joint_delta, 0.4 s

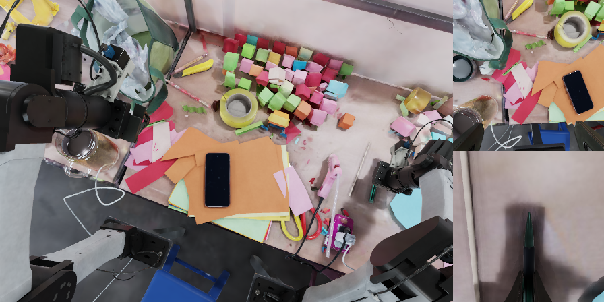R joints -23 129 96 -50 -3 -20, 419 -402 14, 13 -1 -99, -5 -100 0, 10. L joints 12 78 97 -85 7 12, 275 266 304, 42 -3 -91, -4 -100 2, 92. Camera 144 1 768, 26 9 -96, 34 -94 0

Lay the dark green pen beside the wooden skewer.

R499503510507494500490
